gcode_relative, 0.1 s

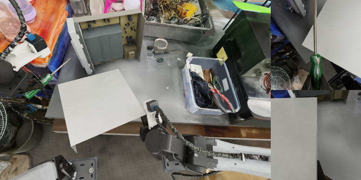R 167 -60 74, 78 36 -52, 33 -93 -15, 1. L 247 249 236, 23 -20 -95, -66 -75 1, 19. Camera 32 13 585, 43 -11 -89, -12 -99 6

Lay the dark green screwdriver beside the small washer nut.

T1 G91 G1 X-0.7 Y9.2 Z-4.6 A-0.7 B-0.8 C-0.1 S0.0
T2 G91 G1 X0.5 Y0.0 Z0.6 A-0.1 B-0.3 C0.0 S7.0
